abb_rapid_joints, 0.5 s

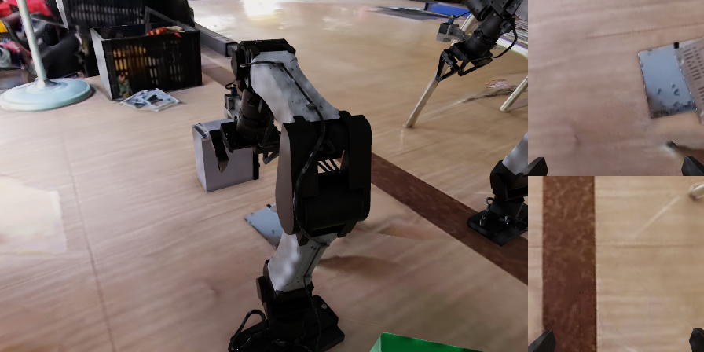R joints -12 76 98 -83 -5 -10, 276 -383 319, 49 -2 -87, -1 -100 1, 95. L joints -14 67 77 -79 -5 -6, 234 298 248, 38 1 -92, -11 -99 -5, 95. Camera -335 581 611, 73 -43 -53, -50 -87 0
T_ROB_R: MoveAbsJ [-12.3,75.9,98.2,-83.2,-5.0,-10.3], vmax, fine, tool0;
T_ROB_R: g_MoveTo 94.6;
T_ROB_L: MoveAbsJ [-13.5,67.0,77.4,-78.6,-5.1,-6.2], vmax, fine, tool0;
T_ROB_L: g_MoveTo 94.6;

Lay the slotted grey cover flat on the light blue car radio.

T_ROB_L: MoveAbsJ [-31.5,64.2,67.2,-71.0,-14.8,-22.0], vmax, fine, tool0;
